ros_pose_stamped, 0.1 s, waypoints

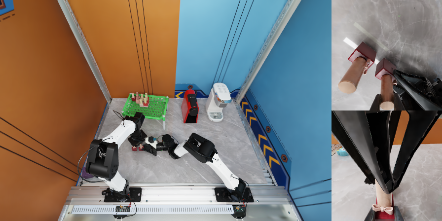R 270 221 30, 1 99 -12, 100 -1 -2, 22. L 271 237 78, -1 -3 -100, 66 -75 1, 16. Camera -124 66 892, 64 0 -77, 0 -100 -1
right_pose: {position: {x: 0.2703, y: 0.2212, z: 0.0297}, orientation: {x: -0.535, y: -0.521, z: -0.466, w: 0.474}}
right_gripper: {position: 0.0219}
left_pose: {position: {x: 0.2711, y: 0.2369, z: 0.0782}, orientation: {x: 0.936, y: 0.352, z: -0.010, w: 0.012}}
left_gripper: {position: 0.0160}

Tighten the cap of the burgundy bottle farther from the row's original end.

right_pose: {position: {x: 0.2709, y: 0.2215, z: 0.0299}, orientation: {x: -0.532, y: -0.521, z: -0.468, w: 0.475}}
right_gripper: {position: 0.0000}
left_pose: {position: {x: 0.2712, y: 0.2371, z: 0.0780}, orientation: {x: 0.949, y: 0.314, z: -0.008, w: 0.017}}
left_gripper: {position: 0.0280}
